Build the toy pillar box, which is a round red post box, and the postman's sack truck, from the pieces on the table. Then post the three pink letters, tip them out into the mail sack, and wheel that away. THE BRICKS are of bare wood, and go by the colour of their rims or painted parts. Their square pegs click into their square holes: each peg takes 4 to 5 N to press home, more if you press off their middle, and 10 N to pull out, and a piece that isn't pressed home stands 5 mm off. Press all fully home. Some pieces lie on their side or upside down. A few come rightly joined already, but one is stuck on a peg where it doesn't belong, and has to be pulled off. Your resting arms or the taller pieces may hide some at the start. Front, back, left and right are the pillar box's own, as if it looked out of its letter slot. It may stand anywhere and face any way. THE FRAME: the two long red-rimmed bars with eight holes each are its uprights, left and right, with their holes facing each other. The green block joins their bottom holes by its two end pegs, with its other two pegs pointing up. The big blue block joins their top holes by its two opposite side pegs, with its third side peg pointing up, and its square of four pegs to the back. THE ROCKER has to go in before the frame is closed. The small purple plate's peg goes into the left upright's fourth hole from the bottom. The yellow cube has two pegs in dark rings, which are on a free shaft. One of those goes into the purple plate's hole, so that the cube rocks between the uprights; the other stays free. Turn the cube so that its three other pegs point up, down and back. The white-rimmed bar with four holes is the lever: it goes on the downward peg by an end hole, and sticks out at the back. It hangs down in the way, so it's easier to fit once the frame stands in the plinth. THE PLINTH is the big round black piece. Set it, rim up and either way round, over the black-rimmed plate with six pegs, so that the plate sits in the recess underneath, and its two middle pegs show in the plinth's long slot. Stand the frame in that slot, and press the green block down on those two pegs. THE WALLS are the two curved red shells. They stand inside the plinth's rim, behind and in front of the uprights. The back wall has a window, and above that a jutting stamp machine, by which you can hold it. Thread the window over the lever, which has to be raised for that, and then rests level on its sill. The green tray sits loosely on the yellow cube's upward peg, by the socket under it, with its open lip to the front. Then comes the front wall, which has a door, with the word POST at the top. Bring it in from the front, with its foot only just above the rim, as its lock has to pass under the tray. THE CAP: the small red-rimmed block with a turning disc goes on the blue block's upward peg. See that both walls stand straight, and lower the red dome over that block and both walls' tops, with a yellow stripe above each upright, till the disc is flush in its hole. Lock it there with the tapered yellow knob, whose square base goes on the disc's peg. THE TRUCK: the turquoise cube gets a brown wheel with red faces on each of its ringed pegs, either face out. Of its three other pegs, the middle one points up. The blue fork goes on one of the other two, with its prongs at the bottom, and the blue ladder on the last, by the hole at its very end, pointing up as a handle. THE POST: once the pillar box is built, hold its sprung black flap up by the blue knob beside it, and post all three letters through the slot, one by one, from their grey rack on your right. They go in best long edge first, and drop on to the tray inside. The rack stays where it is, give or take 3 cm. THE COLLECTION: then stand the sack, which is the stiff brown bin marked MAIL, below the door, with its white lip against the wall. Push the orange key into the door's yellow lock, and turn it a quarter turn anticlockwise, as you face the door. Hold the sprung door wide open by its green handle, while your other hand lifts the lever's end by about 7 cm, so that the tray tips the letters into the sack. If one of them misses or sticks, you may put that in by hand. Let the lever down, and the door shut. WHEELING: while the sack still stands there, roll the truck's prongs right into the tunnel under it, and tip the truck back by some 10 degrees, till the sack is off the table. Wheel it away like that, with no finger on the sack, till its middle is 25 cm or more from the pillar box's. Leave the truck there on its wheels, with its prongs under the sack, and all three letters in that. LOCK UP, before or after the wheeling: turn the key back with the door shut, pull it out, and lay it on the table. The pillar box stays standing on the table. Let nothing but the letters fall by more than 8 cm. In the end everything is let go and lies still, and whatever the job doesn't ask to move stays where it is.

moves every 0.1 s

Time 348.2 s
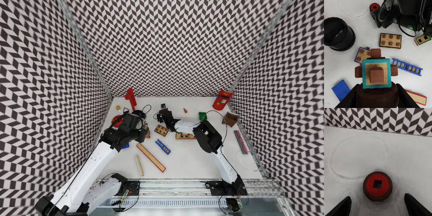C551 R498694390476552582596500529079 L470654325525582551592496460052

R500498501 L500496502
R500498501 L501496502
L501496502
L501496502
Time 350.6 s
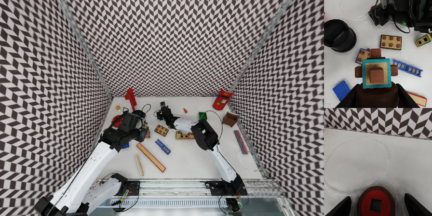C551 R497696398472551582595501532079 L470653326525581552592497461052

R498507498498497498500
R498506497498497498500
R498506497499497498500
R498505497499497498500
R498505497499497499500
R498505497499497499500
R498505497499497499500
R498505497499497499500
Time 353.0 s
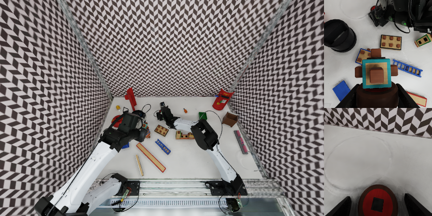C551 R496698397470552580594500535079 L470653326525581552592497461052

R500502499
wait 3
R501501500
R501502499
hold
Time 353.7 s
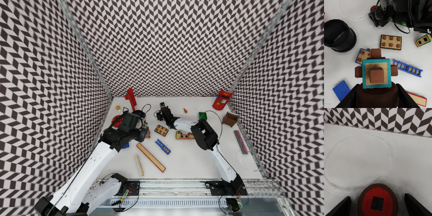C551 R496698397470552580594500535079 L470653326525581552592497461052

hold
hold
hold
hold
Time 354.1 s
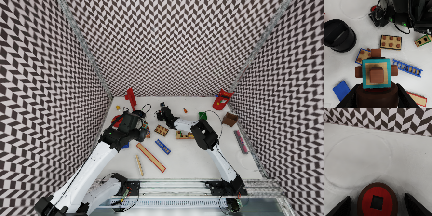C551 R496698397470552580594500535079 L470653326525581552592497461052

R500499500500499500460
R500499500500499500460
R500499501500499500460
R500499501500500500460
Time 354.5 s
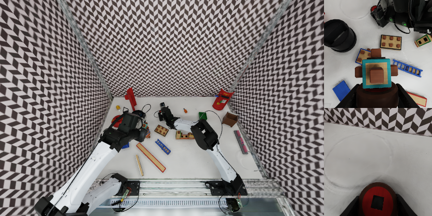C551 R496699397470552580593500536051 L470653326525581552592497461052

R500499501500500500460
R500499500500500500460
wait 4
R500496500
R500493500
R500489500
R500484500
R501478499500500501490
R501471499500501502490
R504464497499501504490 L504501502500503499490
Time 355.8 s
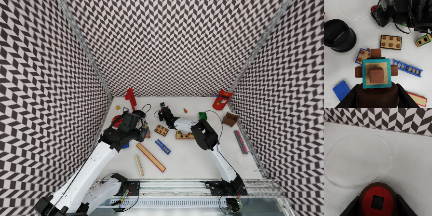C551 R497698397470553579593500536051 L470653326525581552592497461052

R506456495499502507490 L509501504499505498490
R508446493499503511490 L516502507499509496490
R509439493500503514490 L523502510498512495490
R511435490500504517490 L532501515498517493490
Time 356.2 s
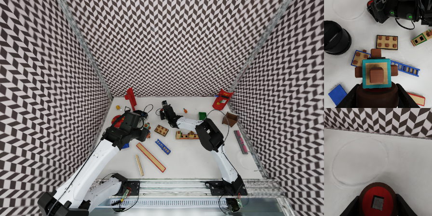C551 R500690394468554578594507534051 L473655327530582548589494455052

R513434486499504518490 L538499518499521490490
R517430480498504521490 L547496522501527486490
R520425475497505524490 L552495523502531483490
R526422467495505527490 L555493523504533481490
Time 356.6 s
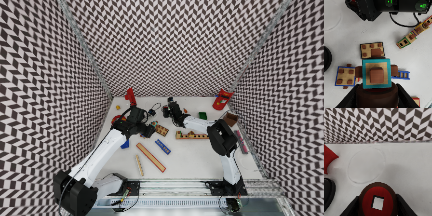C551 R506675388463551578593524529051 L485658333548580536576483437052

R529420462495505530490 L556492522506534479490
R531427457494505530490 L552490519507533478490
R530435456493504530490 L548489517508532477490
R526448457493503527490 L540489514508529478490
